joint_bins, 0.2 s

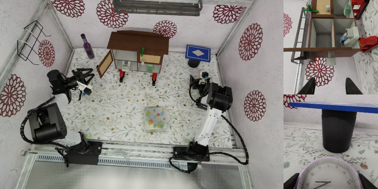R joints -18 138 53 74 -28 -4, 517 -386 31, 98 18 -12, 18 -98 1, 81. L joints 22 86 39 34 70 103, 373 281 214, 65 -76 -7, -4 6 -100, 45. Camera -122 -21 935, 46 1 -89, 5 -100 1

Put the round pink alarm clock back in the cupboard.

128 120 125 123 127 128 188 128 128 128 128 128 128 125
